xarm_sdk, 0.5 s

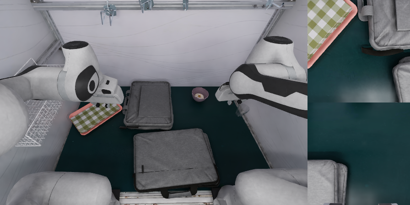R 338 -306 319, 3 -3 -100, 8 -100 3, 30. L 337 280 309, 2 1 -100, -9 -100 -2, 31. Camera -60 59 792, 65 -1 -76, -1 -100 0
right.set_servo_cartesian([338.2, -306.0, 319.4, 178.2, -1.8, 4.6])
right.set_gripper_position(322)
left.set_servo_cartesian([336.5, 280.0, 309.5, -179.0, -1.3, -5.1])
left.set_gripper_position(341)

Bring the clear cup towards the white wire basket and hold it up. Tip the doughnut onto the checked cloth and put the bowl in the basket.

right.set_servo_cartesian([361.6, -344.4, 288.3, 176.1, 0.0, 18.0])
right.set_gripper_position(422)
left.set_servo_cartesian([374.4, 196.3, 273.9, -180.2, -5.7, -16.7])
left.set_gripper_position(423)
